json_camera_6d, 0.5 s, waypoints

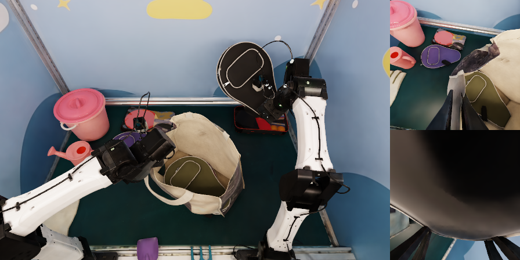R 272 -84 796, -10 8 99, 73 -67 13, 86. L -150 69 712, -6 -12 99, 99 -14 4, 16. Camera 879, 1 -63 -77
{"right": {"position": [0.272, -0.084, 0.796], "rotation": [-0.672, -0.740, -0.012, 0.733, -0.668, 0.130], "gripper": 0.086}, "left": {"position": [-0.150, 0.069, 0.712], "rotation": [-0.134, -0.982, -0.130, 0.989, -0.141, 0.045], "gripper": 0.016}}

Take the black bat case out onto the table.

{"right": {"position": [0.235, 0.043, 0.945], "rotation": [-0.780, -0.417, 0.467, 0.615, -0.646, 0.451], "gripper": 0.060}, "left": {"position": [-0.149, 0.064, 0.723], "rotation": [-0.165, -0.976, -0.143, 0.984, -0.173, 0.045], "gripper": 0.012}}
